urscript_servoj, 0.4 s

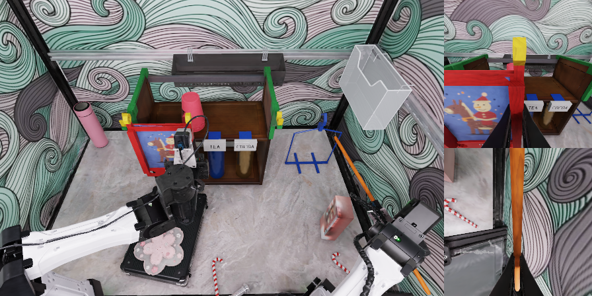R joints -51 46 53 -60 16 -67, 92 -498 226, 15 -62 -77, 10 -77 63, 9. L joints -60 83 64 16 -59 -3, 321 31 373, 100 -1 -1, -1 -100 1, 17. Camera -127 -54 880, 65 0 -76, -1 -100 -1
servoj([-0.8914, 0.8026, 0.9215, -1.0517, 0.2754, -1.1746]) # right
rq_move(231) # right
servoj([-1.0500, 1.4419, 1.1218, 0.2812, -1.0313, -0.0441]) # left
rq_move(211) # left

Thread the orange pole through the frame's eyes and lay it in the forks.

servoj([-0.8090, 0.6963, 1.0527, -0.9777, -0.0002, -1.2212]) # right
rq_move(255) # right
rq_move(255) # left
